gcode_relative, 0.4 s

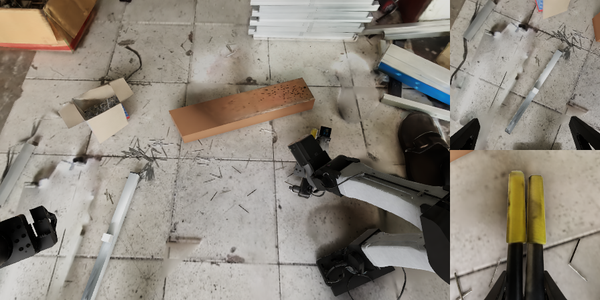R 285 -315 39, 42 -38 -82, -62 -78 5, 37. L 273 353 311, 48 2 -88, 3 -100 -1, 95. Camera 70 47 814, 41 -15 -90, -35 -94 0

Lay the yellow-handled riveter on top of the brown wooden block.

T1 G91 G1 X30.3 Y12.3 Z59.4 A-0.9 B-0.7 C12.4 S0.0
